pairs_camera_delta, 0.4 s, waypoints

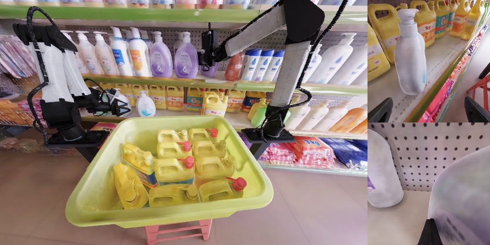R 119 -410 672, -3 -47 88, 100 1 4, 0. L -380 -104 689, 79 -8 60, 55 50 -66, 94. Camera 495, 2 -79 -61

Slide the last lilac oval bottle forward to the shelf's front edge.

R: position x=+18 y=+1 z=+16 rotation rx=-1.5 ry=+8.7 rz=+4.7 | L: position x=+0 y=-1 z=-1 rotation rx=-0.2 ry=+0.1 rz=-0.3 grip=-1
